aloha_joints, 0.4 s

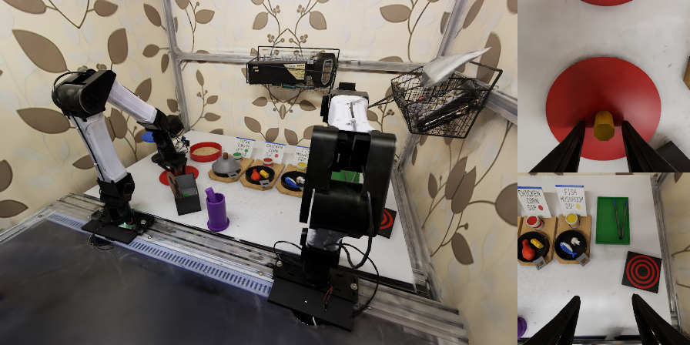R joints 4 55 56 -56 2 3, 251 -297 201, 56 0 -83, 0 -100 0, 68. L joints -1 87 44 -33 0 0, 282 303 26, 23 -1 -97, 0 -100 1, 52. Camera -390 -300 533, 80 29 -52, 34 -94 0
[-0.016, 1.510, 0.761, -0.583, -0.001, 0.003, 0.56, 0.067, 0.966, 0.971, -0.983, 0.040, 0.051, 0.73]

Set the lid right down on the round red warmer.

[-0.016, 1.520, 0.750, -0.529, 0.000, 0.012, 0.55, 0.067, 0.966, 0.971, -0.983, 0.040, 0.051, 0.74]
